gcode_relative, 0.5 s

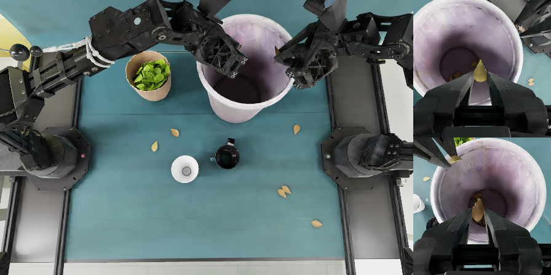R 164 -152 365, 30 59 -75, 85 -53 -7, 14. L 173 -53 359, 21 -62 -76, -79 -57 24, 16. Camera -117 5 848, 22 -1 -98, 0 -100 1

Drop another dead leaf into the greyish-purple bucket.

T1 G91 G1 X0.1 Y-0.2 Z0.6 A0.0 B0.0 C0.0 S0.0
T2 G91 G1 X0.8 Y0.3 Z-1.2 A-0.3 B0.2 C-0.4 S0.0
